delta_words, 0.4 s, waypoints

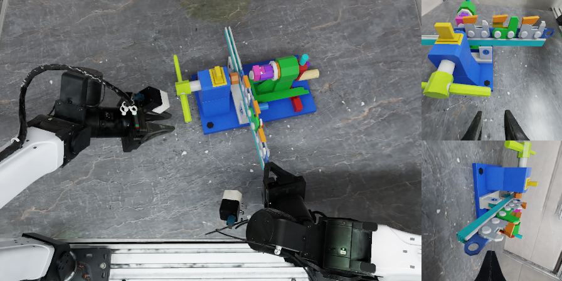R 122 677 172, -19 50 85, -11 -87 48, 0. L -83 696 273, 85 50 19, 22 -1 -97, 26. Camera 815, 1 95 32, 100 -1 0

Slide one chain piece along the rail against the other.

R left 2 down 5 away 12 tipleft 1 L right 0 close 1
